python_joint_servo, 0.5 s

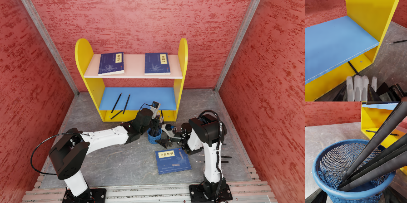R joints 17 122 28 76 -56 -14, 305 -69 53, 27 95 -18, 96 -28 -2, 80. L joints -50 101 64 10 -14 -7, 362 -60 181, 74 -50 -45, -56 -83 0, 28. Camera -125 -22 855, 66 -2 -75, -3 -100 0
right.servo_j([0.295, 2.130, 0.483, 1.332, -0.981, -0.244])
right.gripper.move(0.080)
left.servo_j([-0.873, 1.761, 1.112, 0.175, -0.248, -0.124])
left.gripper.move(0.028)

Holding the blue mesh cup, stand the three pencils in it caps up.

right.servo_j([0.295, 2.130, 0.482, 1.333, -0.981, -0.245])
right.gripper.move(0.075)
left.servo_j([-0.877, 1.760, 1.075, 0.216, -0.246, -0.114])
left.gripper.move(0.024)
